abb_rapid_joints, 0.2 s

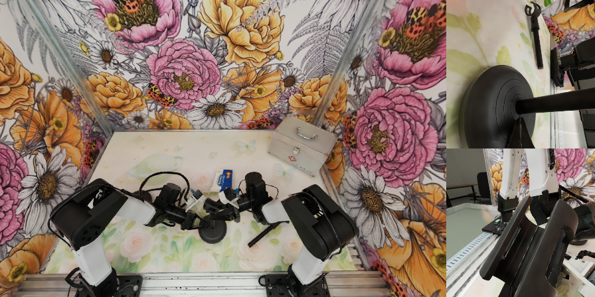R joints 27 100 31 48 -82 -20, 194 -24 145, -32 95 -6, 95 32 -2, 25. L joints -33 110 35 22 59 -13, 196 6 33, -20 -89 -40, -56 -23 80, 0. Camera -68 -61 797, 65 -1 -76, -1 -100 0
T_ROB_R: MoveAbsJ [26.8,100.1,30.8,47.8,-81.9,-19.9], vmax, fine, tool0;
T_ROB_R: g_MoveTo 24.6;
T_ROB_L: MoveAbsJ [-32.8,109.6,34.7,22.1,59.3,-12.7], vmax, fine, tool0;
T_ROB_L: g_MoveTo 0.0;

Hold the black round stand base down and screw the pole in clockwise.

T_ROB_R: MoveAbsJ [28.3,98.8,23.0,64.7,-69.0,-8.8], vmax, fine, tool0;
T_ROB_R: g_MoveTo 20.9;
T_ROB_L: MoveAbsJ [-32.9,109.8,34.7,21.9,58.9,-12.8], vmax, fine, tool0;
